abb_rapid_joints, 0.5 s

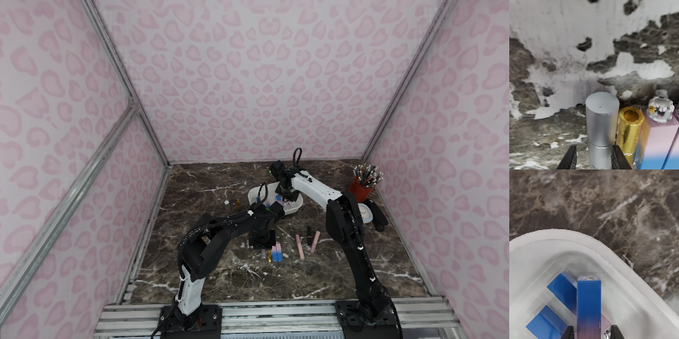R joints 30 137 120 -63 17 59, 467 -94 55, 28 -17 -94, -51 -86 0, 29. L joints -47 113 78 -57 6 -44, 227 42 32, -12 -3 -99, -4 -100 4, 27. Camera -90 77 893, 66 -1 -75, -2 -100 -1
T_ROB_R: MoveAbsJ [29.8,137.1,120.3,-62.8,17.3,59.2], vmax, fine, tool0;
T_ROB_R: g_MoveTo 28.6;
T_ROB_L: MoveAbsJ [-46.7,113.3,77.9,-57.4,5.6,-44.0], vmax, fine, tool0;
T_ROB_L: g_MoveTo 27.3;

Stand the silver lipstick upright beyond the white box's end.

T_ROB_R: MoveAbsJ [27.9,132.7,125.6,-78.2,10.7,51.6], vmax, fine, tool0;
T_ROB_R: g_MoveTo 28.3;
T_ROB_L: MoveAbsJ [-46.7,117.1,79.4,-57.1,5.3,-44.0], vmax, fine, tool0;
T_ROB_L: g_MoveTo 26.7;
